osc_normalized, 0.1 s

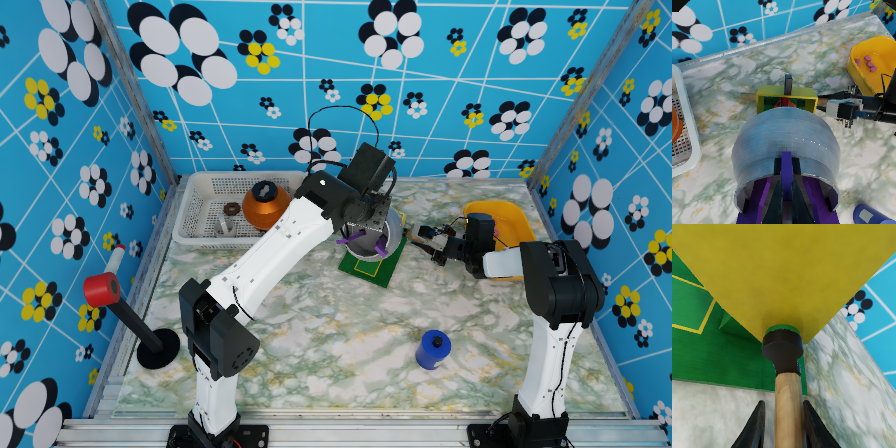R 491 -160 42, 57 71 -41, 80 -37 48, 28. L 386 2 284, 59 -29 -75, -38 -92 7, 8. Camera -126 86 876, 62 -2 -78, -1 -100 2

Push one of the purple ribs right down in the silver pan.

[0.000, 0.000, 0.000, 0.000, 0.000, 0.000, 0.40, 0.001, 0.002, 0.003, 0.016, 0.007, 0.015, 1.00]
